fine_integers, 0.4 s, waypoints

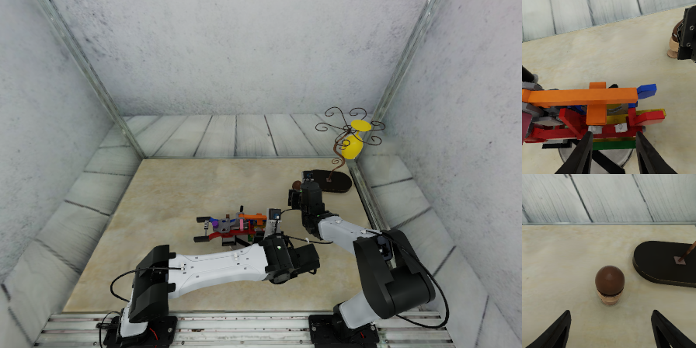R 436 -223 125, 87 0 -49, -1 -100 -1, 76. L 244 -70 174, 84 16 -53, 6 -98 -20, 36. Camera -55 -55 792, 66 -1 -75, -1 -100 0
43577,-22321,12514,-27078,153,-15912,7588,24360,-7017,17356,-25786,552,-14059,3639

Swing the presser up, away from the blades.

43578,-22320,12516,-27079,151,-15913,7604,25639,-6107,18014,-25239,622,-14366,3712
